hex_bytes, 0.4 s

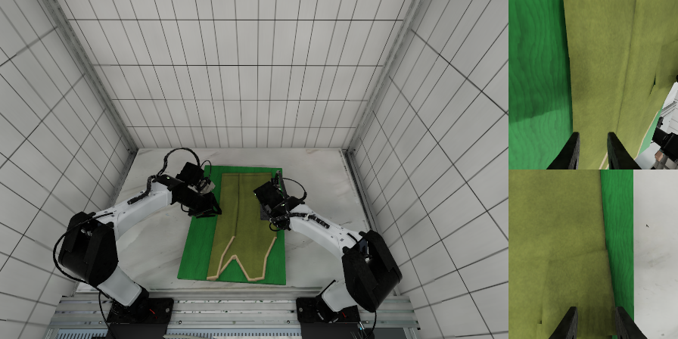R 70 762 426, 0 83 56, 100 -1 0, 35. L -144 752 404, 53 85 6, 85 -53 0, 27. Camera 886, 0 78 63, 100 0 0

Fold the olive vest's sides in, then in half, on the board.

83A7A380A7FD7FC7FD9C5800800800800800800B86
